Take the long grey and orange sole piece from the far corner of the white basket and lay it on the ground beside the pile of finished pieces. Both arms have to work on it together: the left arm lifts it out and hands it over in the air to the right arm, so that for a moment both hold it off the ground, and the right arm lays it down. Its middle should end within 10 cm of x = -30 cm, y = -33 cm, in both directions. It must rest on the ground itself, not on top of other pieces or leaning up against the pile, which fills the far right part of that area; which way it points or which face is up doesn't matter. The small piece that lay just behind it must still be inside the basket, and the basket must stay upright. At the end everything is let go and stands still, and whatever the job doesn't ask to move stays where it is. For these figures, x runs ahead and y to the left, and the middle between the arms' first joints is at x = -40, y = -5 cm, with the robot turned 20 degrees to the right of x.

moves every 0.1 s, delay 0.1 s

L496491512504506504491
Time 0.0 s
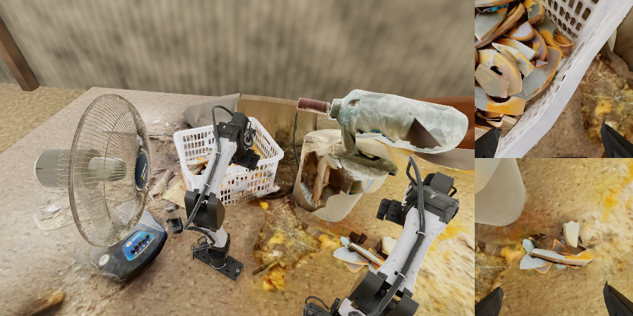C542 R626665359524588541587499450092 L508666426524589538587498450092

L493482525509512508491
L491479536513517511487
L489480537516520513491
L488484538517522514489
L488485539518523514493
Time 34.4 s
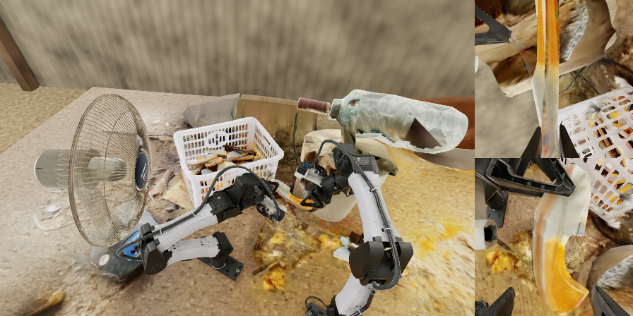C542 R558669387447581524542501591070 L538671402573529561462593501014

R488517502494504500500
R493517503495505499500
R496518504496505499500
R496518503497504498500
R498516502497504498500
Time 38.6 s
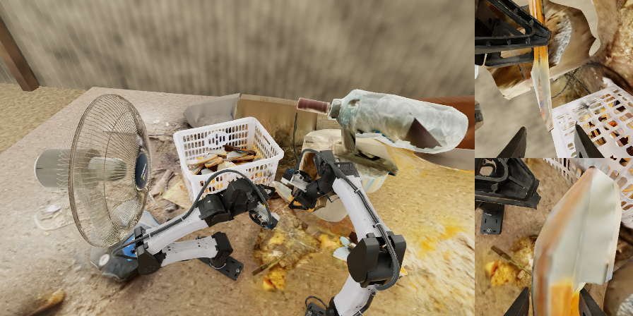C542 R551680388449583520547508588042 L532672394575533558459591502042

R529497474503499499490 L486483499502495497500
R527504470503500499490 L490486503501495497500
R525510467501500498490 L492487505501495497500
R517506477 L494488504501496497500
R518509478502499498490 L494489503501496497500
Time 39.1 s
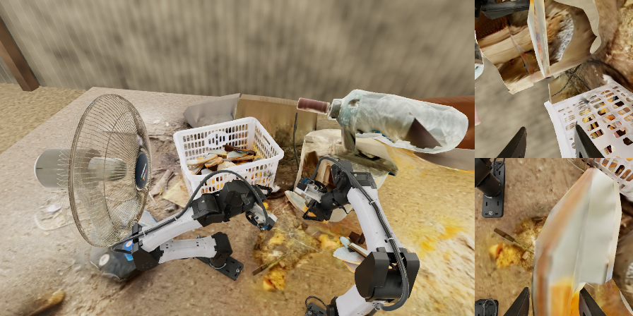C542 R562682378452585521551507586042 L529670392574531559460592501042

R521513475501499497490 L494489503501497498500
R526516471500500496490 L495489503501497498500
R519510480502499497490 L495489503501497498500
R519512479501499496490 L495489503501497498500
R520516476500500496490 L495489503501497498500
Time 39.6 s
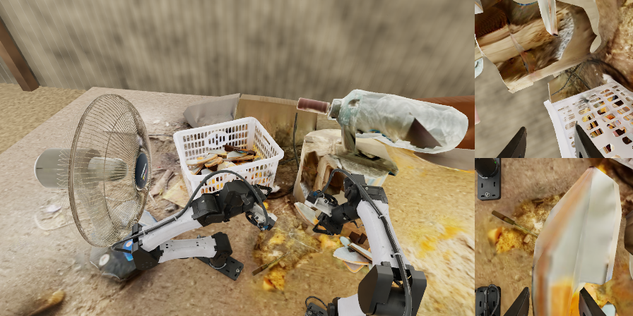C542 R570688368455587521554507584042 L529670392574531560460592501042

R525520472500500495490 L495489503501498498500
R518514480501499496490 L495489503501498498500
R518514480501498496490 L496489502501498498500
R520518477501499497490 L496489502502498498500
R524522473501500496490 L495489502502498498500
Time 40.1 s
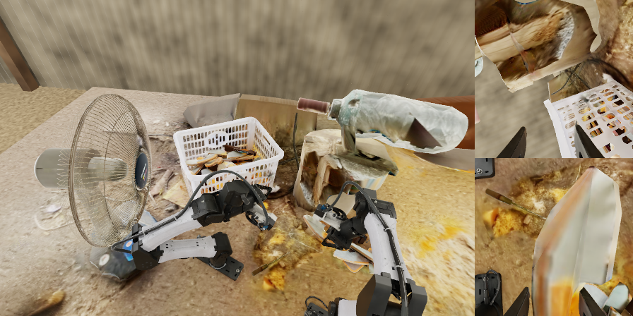C542 R579697358460589521558507581042 L529670393574531560460592501042

R517515480501498496490 L495489502501498498500
R517514481502498496490 L495489502501498498500
R520517479501499496490 L496489502501498498500
R524522474501499495490 L496489502501498498500
R517515482501497496490 L496489502501498498500
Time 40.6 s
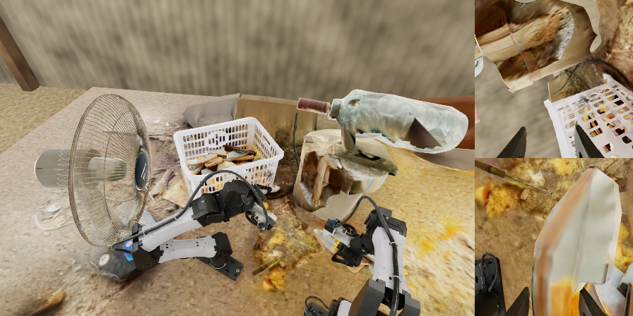C542 R587705348464591521563507577042 L529670393574531560460592501042

R517516481501496495490 L496489502501498498500
R520519479501498495490 L496489502501498498500
R524523474501499495490 L496492503
R517516481501497496490 L497497502
R515518482501495496490 L498499502
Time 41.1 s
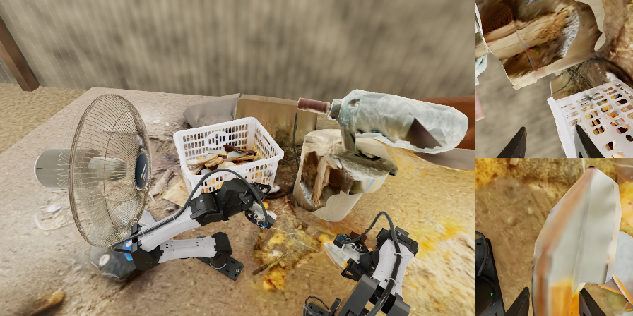C542 R595713339469593521566505575042 L528667392574530560462593501042

R516523481501496496490
R516524480500497496490
R513527482500496497490
R510529486500495498490
R507528487499496500490
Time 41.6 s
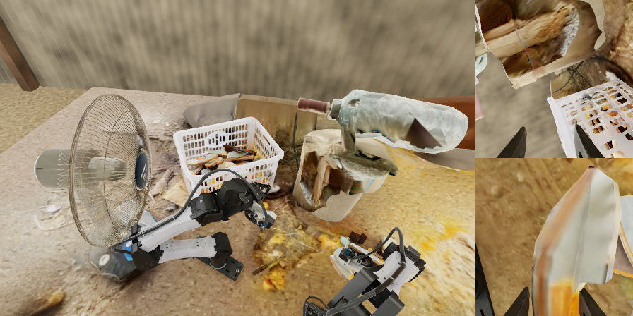C542 R601722334474594522567501574042 L528667393574530561462592501042

R503518491499496500490
R502515493500496500490
R502514495500497500490
R501515495
R500513495
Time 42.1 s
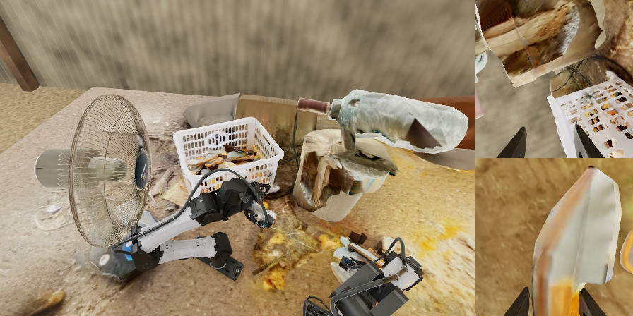C542 R603730331475594521566501575042 L528667393573529561462593501042

R500510495
R500509496
R500509496
R500510496
R500508496
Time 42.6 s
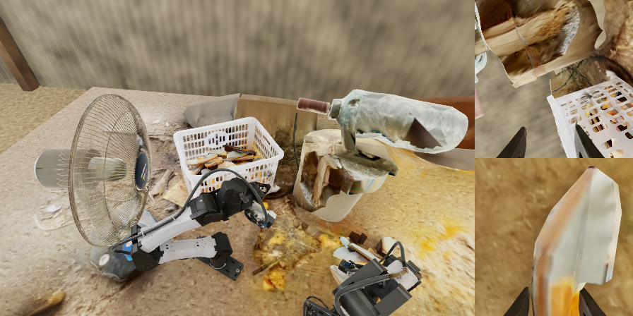C542 R603735330475594521566501575042 L528667393573529561462593501042

R499505497
R499502498
R499502498
R500501498
R499501498
R499501498
R499501498
R500501498
R500501498
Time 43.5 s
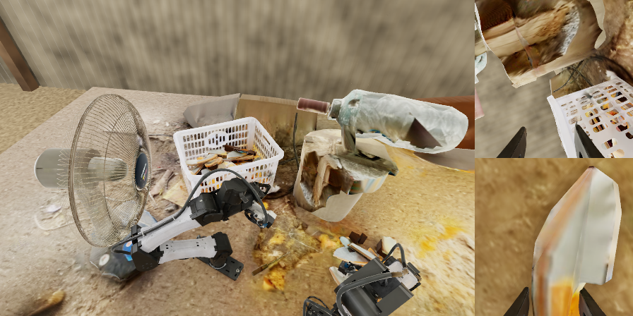C542 R603736330474594521565501576042 L528667393573529561462592501042

hold
hold
hold
hold
hold
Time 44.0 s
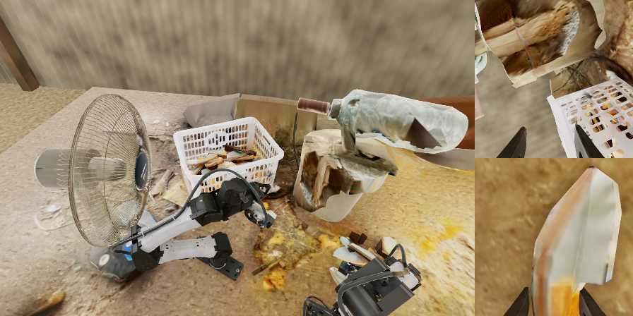C542 R603736329474594520565502576042 L528667393573529561462592501042

hold
hold
R500500500500500500521
R500500500500500500521
R500500500500500500518
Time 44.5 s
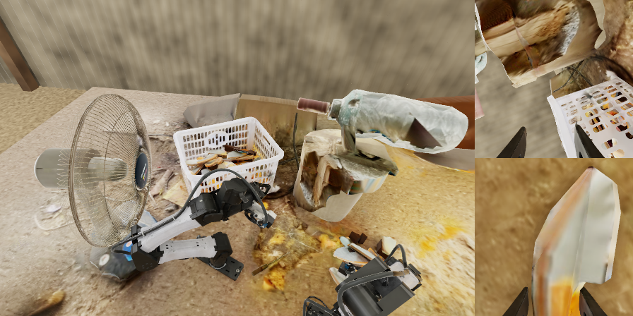C542 R603736329473594520564502576052 L528667393573529561462592501042

hold
hold
hold
R500489501
R500478501
R503460502
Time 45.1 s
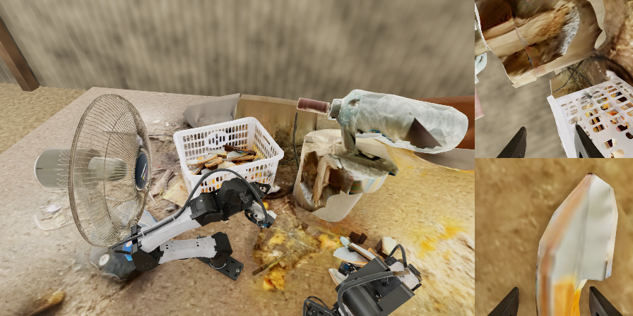C542 R601735328470594519564505576061 L528667393573529561462592501042

R509447505503500496500
R510444505503500495500
R509445505503500495500
R507463505503500496500
R507481504503500496500
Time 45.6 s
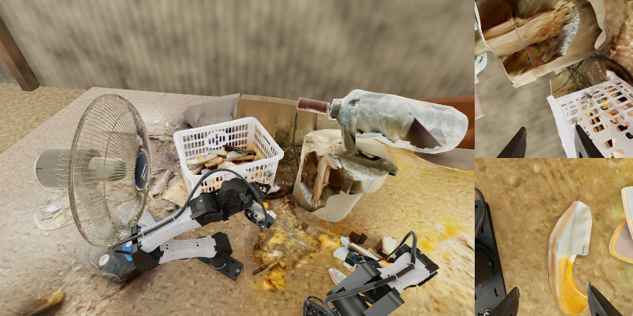C542 R603716329471594519564504576061 L528667393573529561462592501042

R503492503
R502493502
R502493502
R502493502
R502493502
R502493503
R502493503
R502495502
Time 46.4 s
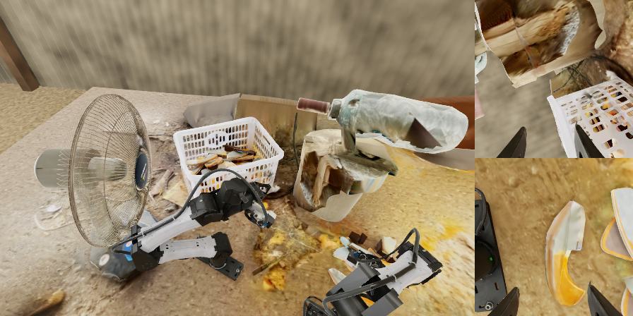C542 R604714329472594520564503577061 L528667393573529561462592501042

R501495502
R501495502
R501495502
R501495502
R501495502
R501497502
R500498502
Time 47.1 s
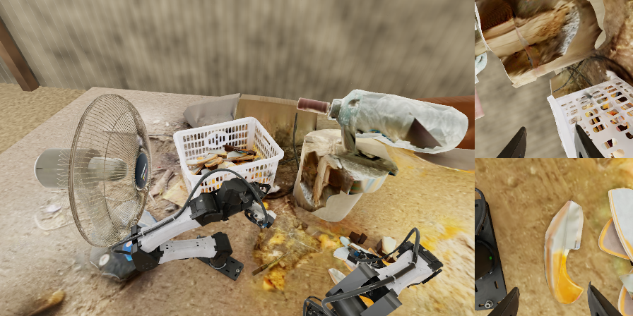C542 R604713329473594521564501577061 L528667393573529561462592501042

hold
hold
hold
hold
hold
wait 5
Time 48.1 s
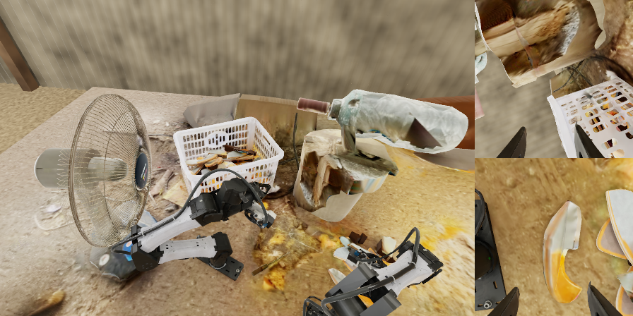C542 R604713330474594521564501577061 L528667393573529561462592501042

hold
hold
hold
hold
hold
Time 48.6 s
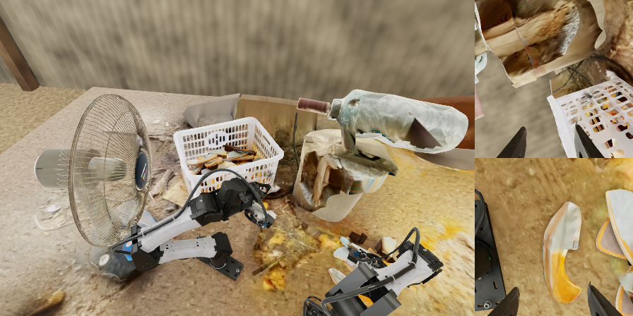C542 R604713330474594521564501577061 L528667393573529561462592501042

done
